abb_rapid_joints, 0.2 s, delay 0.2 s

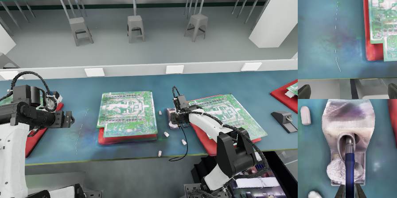R joints 16 96 67 -37 6 13, 376 -220 87, 40 1 -91, 3 -100 0, 13. L joints 12 77 98 -84 6 12, 275 351 297, 45 -1 -89, -2 -100 0, 94. Camera -62 -18 830, 64 -4 -77, -6 -100 0
T_ROB_R: MoveAbsJ [16.1,96.2,66.6,-37.2,6.0,12.8], vmax, fine, tool0;
T_ROB_R: g_MoveTo 12.5;
T_ROB_L: MoveAbsJ [12.1,77.5,97.6,-84.2,5.9,11.8], vmax, fine, tool0;
T_ROB_L: g_MoveTo 94.0;

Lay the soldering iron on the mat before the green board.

T_ROB_R: MoveAbsJ [17.7,90.0,69.7,-52.1,5.2,15.3], vmax, fine, tool0;
T_ROB_R: g_MoveTo 0.0;
